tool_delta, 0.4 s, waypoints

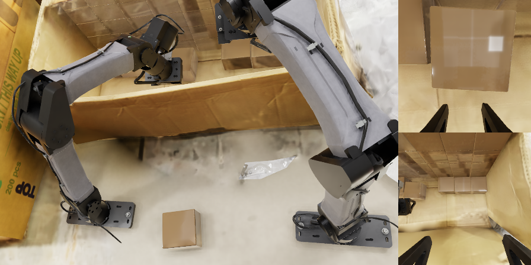R -11 492 436, 6 82 58, 100 -1 -9, 91. L -283 784 545, 2 95 31, 100 1 -9, 44. Camera 853, -23 88 41, 97 25 0

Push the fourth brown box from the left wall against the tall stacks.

R500500500500499500501 L511504528499502500499
